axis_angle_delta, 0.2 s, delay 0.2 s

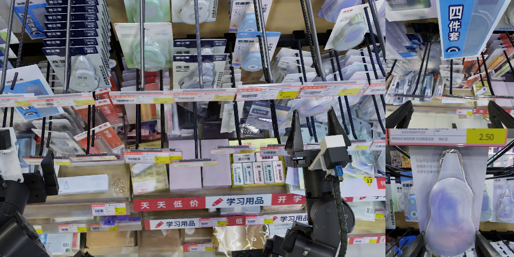R 215 -251 472, 95 2 33, 2 -100 1, 59. L 193 276 411, 83 1 -56, 0 -100 -1, 93. Camera -83 -15 1213, 36 -3 -93, -8 -100 0

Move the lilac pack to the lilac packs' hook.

right position: -0.2 -3.6 -1.5; rotation: 0.02 0.30 0.95 5.8; gripper: 4.1
left position: 0.0 0.0 0.0; gripper: 9.3
